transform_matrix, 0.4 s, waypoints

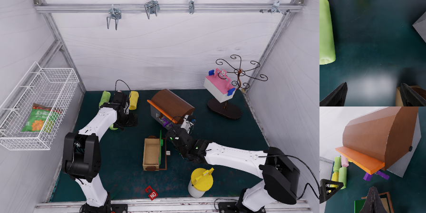R 327 -11 171, 86 19 -47, -17 -77 -62, 0. L 404 224 109, 35 -15 -92, -4 -99 14, 81. Camera -133 63 875, 65 -1 -76, -2 -100 0
right matrix: 0.485 -0.166 0.859 0.327 -0.608 -0.770 0.195 -0.011 0.629 -0.616 -0.474 0.171; gripper: 0.000
left matrix: 0.935 -0.040 0.352 0.404 0.013 -0.989 -0.146 0.224 0.354 0.141 -0.925 0.109; gripper: 0.081

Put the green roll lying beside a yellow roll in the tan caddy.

right matrix: 0.486 -0.166 0.858 0.327 -0.607 -0.771 0.195 -0.011 0.629 -0.615 -0.475 0.171
left matrix: 0.805 0.033 0.593 0.468 0.031 -0.999 0.012 0.316 0.593 0.009 -0.805 0.107; gripper: 0.086
